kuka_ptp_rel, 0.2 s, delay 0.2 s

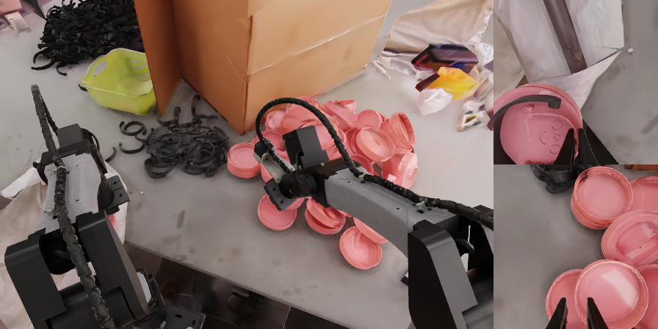R joints 38 98 66 -23 -9 -18, 325 57 107, 35 47 -81, 84 -53 5, 21. L joints 44 67 47 -55 -3 -5, 159 397 101, 15 22 -96, 77 -64 -2, 6. Camera -109 -8 717, 61 18 -77, 29 -96 0

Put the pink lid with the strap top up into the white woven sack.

R: PTP_REL {A1 0.03, A2 -0.03, A3 -0.05, A4 0.00, A5 0.00, A6 0.02}
R: GRIP(22.0)
L: PTP_REL {A1 8.70, A2 10.20, A3 2.68, A4 8.03, A5 0.18, A6 0.24}
L: GRIP(0.0)
